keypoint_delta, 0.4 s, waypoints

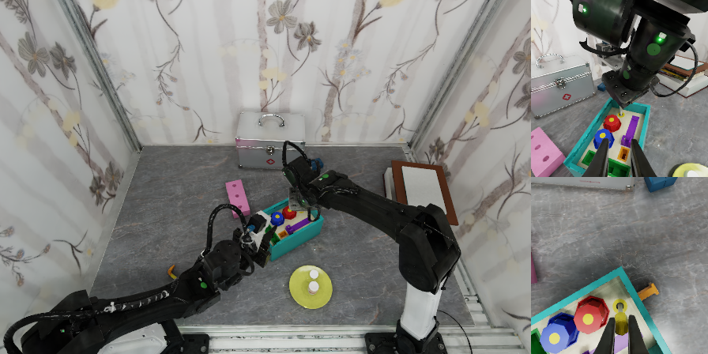R 119 751 513, 0 87 50, 100 0 1, 13. L 12 670 375, 60 14 78, 78 7 -62, 21. Camera 881, 0 78 63, 100 0 0

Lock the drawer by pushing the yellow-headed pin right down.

R500522502515500499488500499 L500500500496499503503500497
